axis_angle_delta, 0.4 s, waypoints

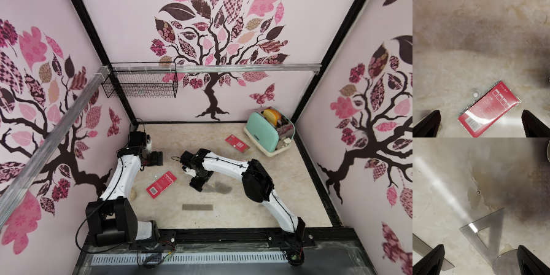R 253 84 48, -1 -1 -100, 84 -55 0, 81. L 327 338 165, 45 3 -89, 8 -100 1, 92. Camera -129 64 881, 64 -1 -76, -2 -100 -1

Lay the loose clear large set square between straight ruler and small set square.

right position: 0.0 0.2 -3.6; rotation: -0.28 -0.96 0.04 0.3; gripper: 8.2
left position: 0.0 0.0 0.0; gripper: 9.2
